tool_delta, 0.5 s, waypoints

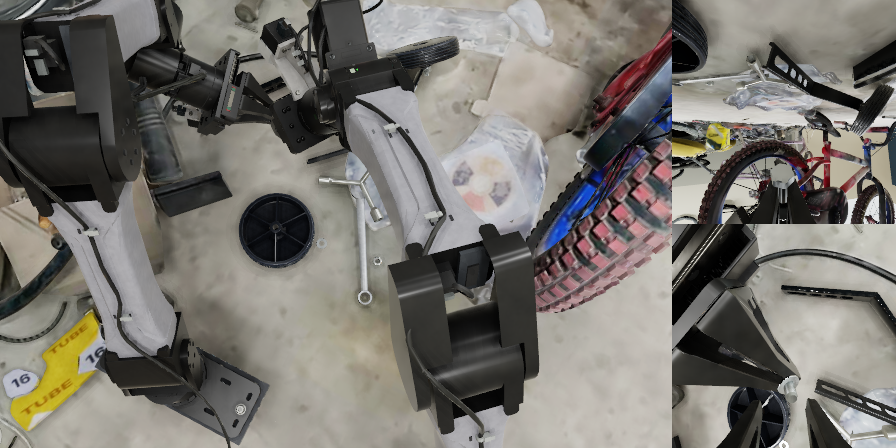R -63 691 324, -49 84 25, 77 27 58, 34. L -85 710 342, 82 55 -14, 17 0 99, 7. Camera 851, 0 97 26, 100 0 0

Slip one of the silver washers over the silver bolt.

R509501496503501633501 L500498501500500499493
